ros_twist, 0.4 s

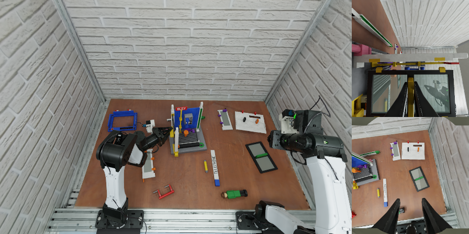R 248 -339 291, 56 -7 -83, -14 -99 -1, 42. L 398 98 133, 59 -81 2, -2 1 100, 10. Camera -121 68 897, 62 0 -78, 1 -100 1

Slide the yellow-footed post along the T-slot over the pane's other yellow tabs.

right_twist: {linear: {x: 0.000, y: 0.000, z: 0.000}, angular: {x: 0.00, y: 0.00, z: 0.00}}
right_gripper: {position: 0.043}
left_twist: {linear: {x: 0.001, y: -0.008, z: 0.001}, angular: {x: 0.00, y: 0.00, z: 0.01}}
left_gripper: {position: 0.000}
